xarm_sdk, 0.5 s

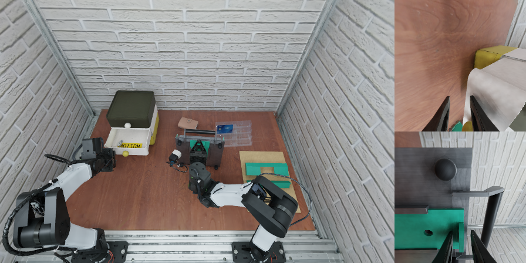R 359 -74 215, 100 -7 0, 0 1 100, 25. L 374 329 90, 64 -3 -77, 77 2 64, 32. Camera -124 -56 905, 63 -1 -78, 0 -100 1
right.set_servo_cartesian([358.6, -74.0, 214.7, 90.0, 0.5, 85.7])
right.set_gripper_position(227)
left.set_servo_cartesian([373.7, 329.0, 89.8, 140.3, 2.2, 89.6])
left.set_gripper_position(291)

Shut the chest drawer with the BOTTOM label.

right.set_servo_cartesian([358.8, -73.8, 214.3, 90.0, 0.5, 85.8])
right.set_gripper_position(217)
left.set_servo_cartesian([486.5, 326.8, 118.7, 133.8, 0.8, 88.7])
left.set_gripper_position(294)
